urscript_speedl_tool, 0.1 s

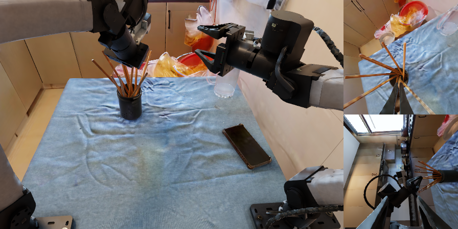R 81 228 508, -76 2 65, 0 100 -2, 56. L -95 331 574, 10 77 63, 91 18 -37, 5. Camera 544, 3 68 73, 100 -4 0

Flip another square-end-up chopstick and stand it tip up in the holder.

speedl(in_tool([0.000, 0.000, 0.000, 0.00, 0.00, 0.00]), a=5) # right
rq_move(101) # right
speedl(in_tool([-0.009, -0.001, 0.009, 0.01, -0.05, 0.03]), a=5) # left
rq_move(255) # left
